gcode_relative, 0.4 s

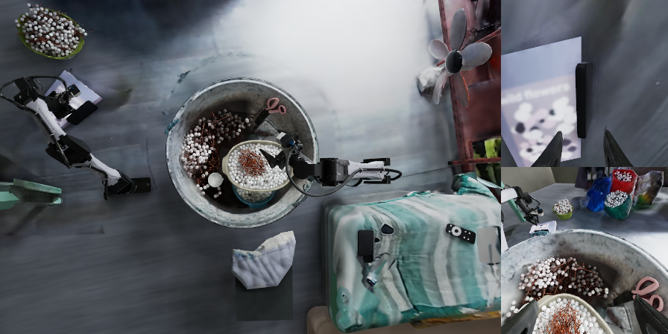R 125 -131 456, 65 67 -36, 67 -73 -14, 89. L 352 689 146, 10 -20 -97, -81 -59 4, 37. Camera 6 -1 1635, 3 -4 -100, -6 -100 4

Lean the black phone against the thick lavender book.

T1 G91 G1 X0.0 Y0.0 Z0.0 A0.0 B0.0 C0.0 S89.6
T2 G91 G1 X-12.1 Y8.7 Z-1.0 A0.1 B0.0 C0.1 S37.5
